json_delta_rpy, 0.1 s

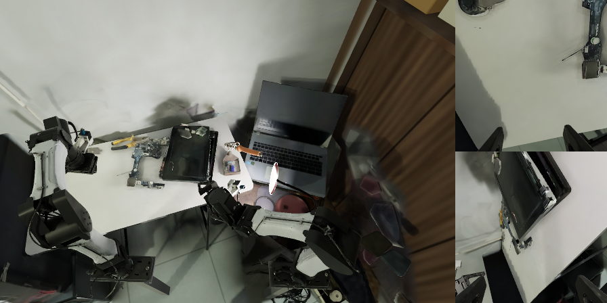R 239 33 121, 64 57 -52, -38 -35 -86, 91. L 291 467 178, 19 13 -97, 1 -99 -13, 60. Camera -143 -48 948, 57 1 -82, 3 -100 1

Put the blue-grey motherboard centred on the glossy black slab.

{"left": {"position": {"x": 11.0, "y": -8.6, "z": -5.6}, "rotation": {"roll": -0.6, "pitch": -0.2, "yaw": 0.2}, "grip": 0.63}}
